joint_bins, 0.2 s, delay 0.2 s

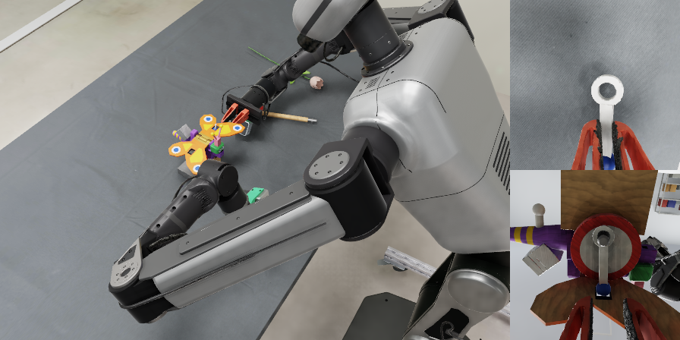R joints 3 140 -99 93 -46 45, 432 -99 111, 6 100 0, -99 6 -9, 18. L joints -8 141 -46 17 80 -10, 202 141 42, -30 -19 -94, -94 -10 32, 7. Camera -115 694 983, 34 -58 -74, -86 -50 0

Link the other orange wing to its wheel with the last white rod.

128 128 128 128 128 128 49 126 123 103 90 111 98 0
